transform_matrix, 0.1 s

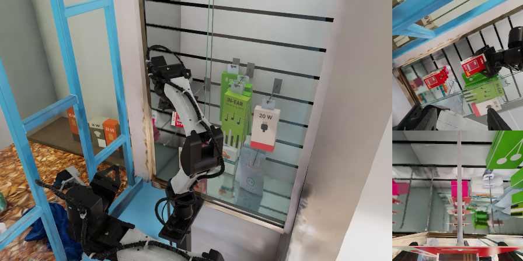R 79 -355 338, 1 -71 -71, -100 1 -2, 79. L 122 9 300, 24 -97 3, -44 -8 89, 53. Camera -343 515 847, 33 -78 -53, -92 -39 0
right matrix: -0.020 -1.000 0.009 0.079 -0.707 0.008 -0.707 -0.355 0.706 -0.020 -0.707 0.338; gripper: 0.079
left matrix: 0.863 -0.443 0.245 0.122 0.232 -0.083 -0.969 0.009 0.450 0.893 0.031 0.300; gripper: 0.053

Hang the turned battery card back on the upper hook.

right matrix: -0.011 -1.000 0.017 0.080 -0.712 -0.004 -0.703 -0.358 0.703 -0.020 -0.711 0.336; gripper: 0.068
left matrix: 0.863 -0.442 0.245 0.122 0.232 -0.083 -0.969 0.009 0.448 0.893 0.031 0.300; gripper: 0.054
